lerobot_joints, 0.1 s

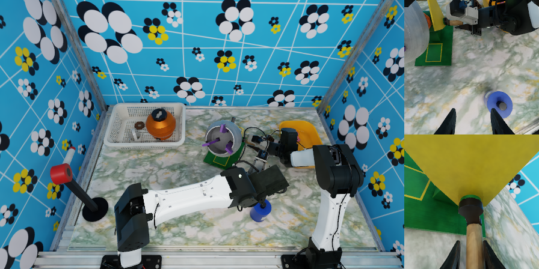R joints 4 122 62 27 -42 -56, 491 -160 42, 57 71 -41, 80 -37 48, 28. L joints -72 103 96 -52 -28 -39, 213 -91 204, 58 -27 -77, -43 -90 0, 43. Camera -126 86 876, 62 -2 -78, -1 -100 2
{"right_j1.pos": 3.9, "right_j2.pos": 122.3, "right_j3.pos": 61.8, "right_j4.pos": 26.8, "right_j5.pos": -41.7, "right_j6.pos": -56.1, "right_grip.pos": 31, "left_j1.pos": -72.1, "left_j2.pos": 102.6, "left_j3.pos": 95.5, "left_j4.pos": -52.5, "left_j5.pos": -28.3, "left_j6.pos": -38.9, "left_grip.pos": 47}

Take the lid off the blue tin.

{"right_j1.pos": 3.9, "right_j2.pos": 122.3, "right_j3.pos": 61.8, "right_j4.pos": 26.8, "right_j5.pos": -41.7, "right_j6.pos": -56.1, "right_grip.pos": 30, "left_j1.pos": -80.3, "left_j2.pos": 108.9, "left_j3.pos": 90.0, "left_j4.pos": -43.8, "left_j5.pos": -36.6, "left_j6.pos": -48.6, "left_grip.pos": 48}
